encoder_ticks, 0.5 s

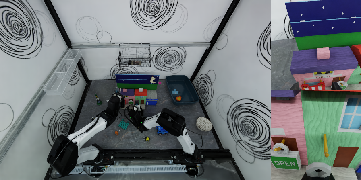R joints 57 126 62 37 55 22, 375 38 74, 97 -1 -26, 0 -100 2, 22. L joints -30 69 40 9 -23 -6, 364 167 227, 94 -10 -32, -12 -99 -3, 40. Camera -128 55 890, 64 0 -77, -1 -100 0
2701,3481,2757,2467,2677,2297,22,1706,2836,2500,2147,1785,1977,40

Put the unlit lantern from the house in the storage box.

2662,3211,2541,2288,2591,2352,0,1706,2836,2500,2147,1785,1977,41
